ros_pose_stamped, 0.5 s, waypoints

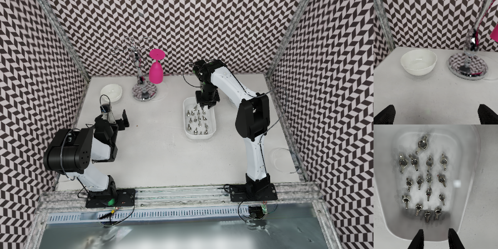R 379 -122 142, 4 2 -100, 9 -100 -2, 29. L 372 317 123, 98 6 -19, 7 -100 3, 91. Camera -184 -2 891, 53 -3 -85, -4 -100 1
right_pose: {position: {x: 0.3795, y: -0.1221, z: 0.1418}, orientation: {x: -0.999, y: -0.046, z: -0.018, w: 0.009}}
right_gripper: {position: 0.0291}
left_pose: {position: {x: 0.3718, y: 0.3173, z: 0.1225}, orientation: {x: -0.771, y: -0.037, z: -0.635, w: 0.011}}
left_gripper: {position: 0.0914}

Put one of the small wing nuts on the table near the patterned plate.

right_pose: {position: {x: 0.3663, y: -0.1266, z: 0.0950}, orientation: {x: -0.992, y: -0.125, z: 0.001, w: -0.021}}
right_gripper: {position: 0.0278}
